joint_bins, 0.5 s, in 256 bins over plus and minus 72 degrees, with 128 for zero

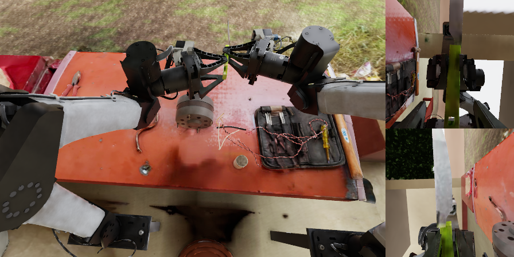R joints 26 113 65 47 -44 90, 422 24 213, 34 94 -2, -3 -1 -100, 17. L joints -20 99 46 51 50 -90, 369 40 214, 34 -94 -2, 3 -1 100, 59. Camera 33 71 575, 43 6 -90, 7 -100 -4

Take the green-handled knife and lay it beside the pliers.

128 129 128 128 128 128 0 128 128 128 128 128 128 165
